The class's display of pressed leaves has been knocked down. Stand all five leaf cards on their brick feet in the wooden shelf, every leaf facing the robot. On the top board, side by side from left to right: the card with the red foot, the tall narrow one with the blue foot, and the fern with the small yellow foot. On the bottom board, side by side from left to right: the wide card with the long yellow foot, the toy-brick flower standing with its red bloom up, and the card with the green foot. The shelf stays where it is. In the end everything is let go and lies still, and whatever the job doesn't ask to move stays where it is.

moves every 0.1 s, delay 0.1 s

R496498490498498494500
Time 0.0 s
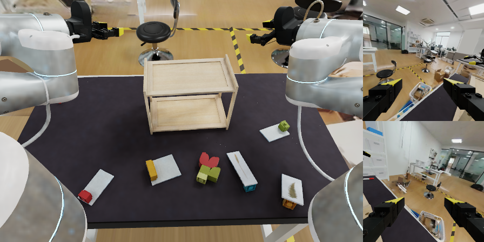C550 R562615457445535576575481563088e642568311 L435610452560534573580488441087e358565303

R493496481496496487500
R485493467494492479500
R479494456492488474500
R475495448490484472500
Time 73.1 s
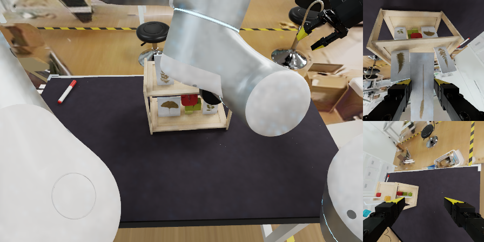C550 R600613431444581518583554517086e637525298 L508599393482533593402485486045e418506340

L483501524530506497490
L484518518526506497490e536513524
L490534514522507497490e543531538
L492544504511504499490
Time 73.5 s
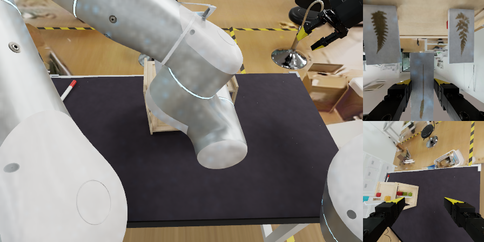C550 R600613431444581518583554517086e637525298 L503598405491490599400501491045e428507344

L494545497502501503490
L500521498e507519514
L502508499e496511506
hold
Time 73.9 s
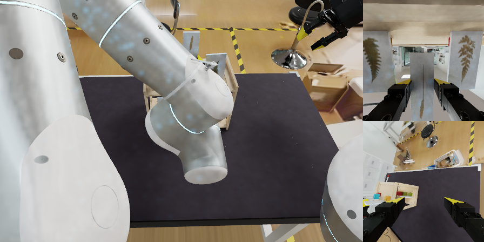C550 R600613431444581518583554517086e637525298 L502610405492488599400499492045e437515352

hold
hold
hold
L501504500
L501508500
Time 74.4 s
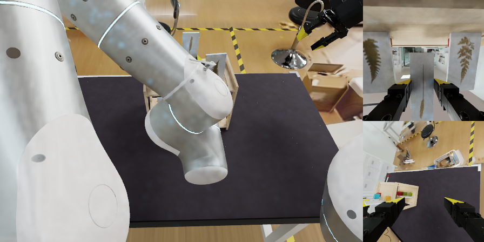C550 R600613431444581518583554517086e637525298 L502610405492488599400499492045e437517353

L500514500
L500517500e500517510
L499516499e498518509
L497516498
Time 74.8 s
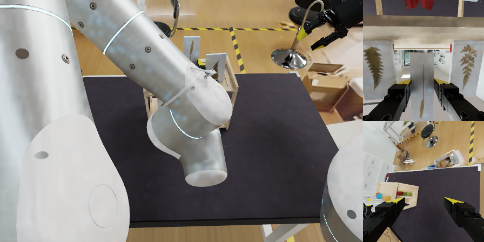C550 R600613431444581518583554517086e637525298 L502615405492487599400499492045e438521355

L498510499
L500505500
L500503500500500499518
L500503500499500499518
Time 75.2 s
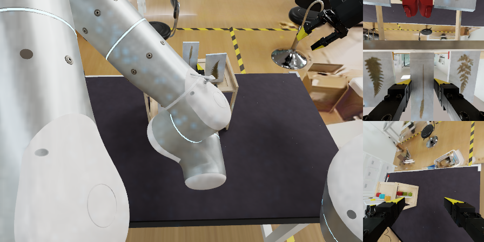C550 R600613431444581518583554517086e637525298 L502618404492488599400500492047e438523357

L499501500499500500515e495503501
Le495503501
hold
L500502499
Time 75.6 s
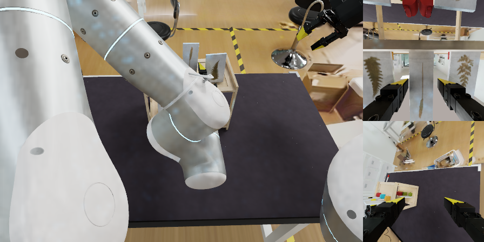C550 R600613431444581518583554517086e637525298 L502617405491488599400500491062e437524357

hold
hold
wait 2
L501500496
L501501493
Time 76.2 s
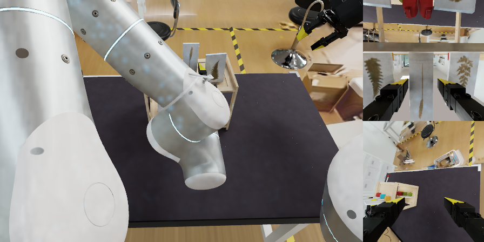C550 R600613431444581518583554517086e637525298 L502618404491489599400499491062e438525358

L502502480
L504503470
L495503466489502500500
L482501467480502500500
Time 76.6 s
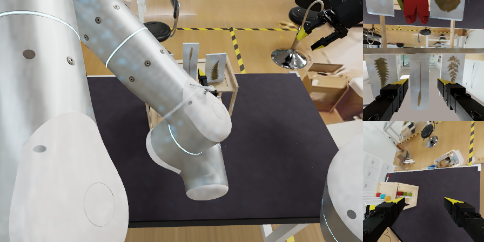C550 R600613431444581518583554517086e637525298 L501622393492497600400497492062e432523354

L466482488478501499526
L458480503476501500526
L443471517476497500513
L439473521474497500500
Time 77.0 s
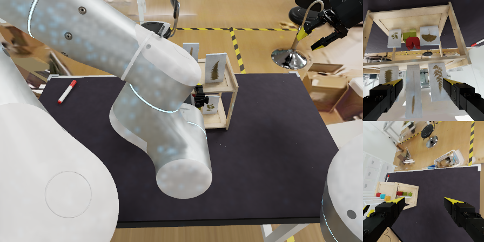C550 R600613431444581518583554517086e637525298 L492620386500538593400493503086e403507328

L434472527474496498500
L429476530474495498500e472482413
L422483531474497498500e483492435
L417490530474499497500
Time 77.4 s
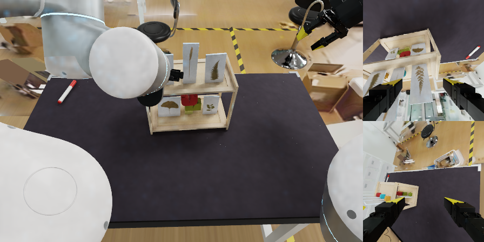C550 R600613431444581518583554517086e637525298 L474611390507573568401495515086e381502293

L411500526476499494500
L413506520478501491500
L417510516481504488500
L420508518485505487500
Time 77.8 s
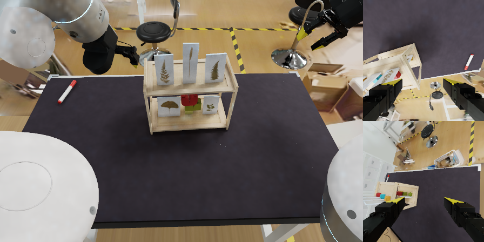C550 R600613431444581518583554517086e637525298 L444612398520590539404511525086e367516278

L420510519489505485500e472554478
L419509522493506485500
L419514520495505485500
L421514521497504485500
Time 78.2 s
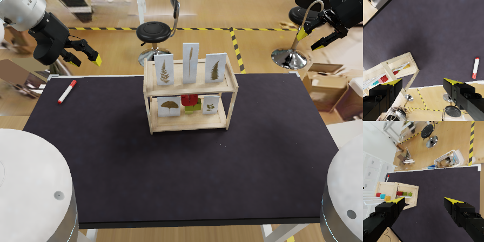C550 R600613431444581518583554517086e637525298 L416616403544587522413534537086e357537272

L436512517499502488500
L450510514500500491500
L476505507500500495500
L490501505
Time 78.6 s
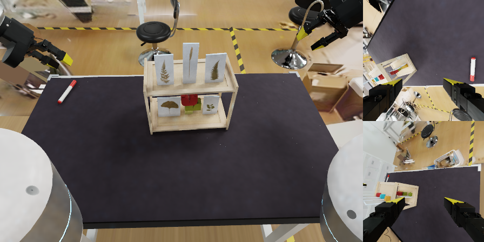C550 R600613431444581518583554517086e637525298 L397621408556580520420546539086e353549272

L499499501
hold
hold
hold
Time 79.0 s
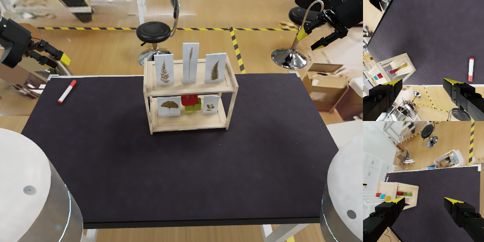C550 R600613431444581518583554517086e637525298 L397621408556580519420546539086e353550272

hold
hold
hold
hold
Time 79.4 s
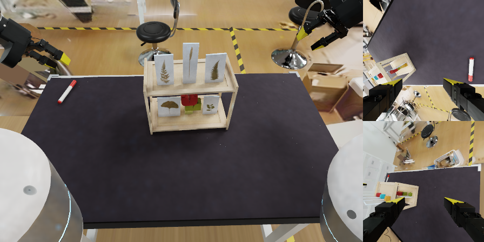C550 R600613431444581518583554517086e637525298 L397620408556580519420546539086e353550272

hold
hold
hold
hold
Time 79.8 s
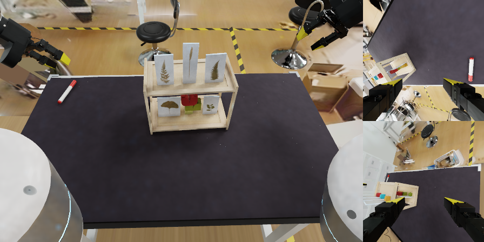C550 R600613431444581518583554517086e637525298 L397620408556580519420546539086e353550272

done
